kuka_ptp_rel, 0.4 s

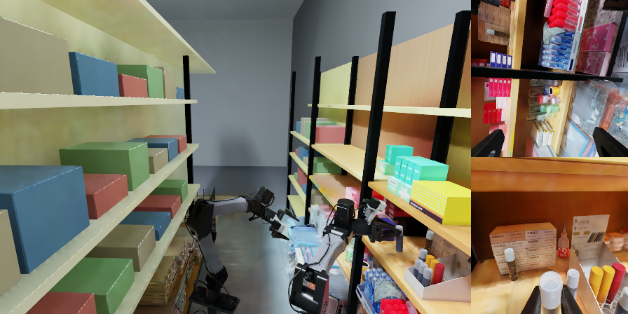R joints -17 37 48 -3 67 -6, 130 -428 132, 11 -99 4, -99 -11 -1, 20. L joints -32 72 66 -31 47 103, 224 -53 15, 7 -90 -43, -31 39 -87, 92. Camera -841 -213 574, 91 37 -21, 38 -93 0

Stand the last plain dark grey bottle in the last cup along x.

R: PTP_REL {A1 -7.81, A2 -0.91, A3 0.36, A4 1.10, A5 0.08, A6 0.67}
R: GRIP(0.0)
L: GRIP(91.6)
